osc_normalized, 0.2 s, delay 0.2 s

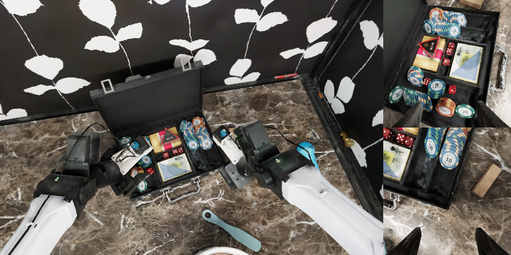R 436 -169 87, 40 16 -90, 45 -89 5, 70. L 477 86 106, 36 -56 -74, -89 -43 -11, 69. Camera 211 -9 766, 47 -9 -88, -19 -98 0

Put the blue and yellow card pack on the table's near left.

[-0.007, -0.054, 0.010, 0.012, -0.008, -0.077, -0.53, 0.020, -0.087, -0.044, 0.005, 0.023, -0.061, -0.47]
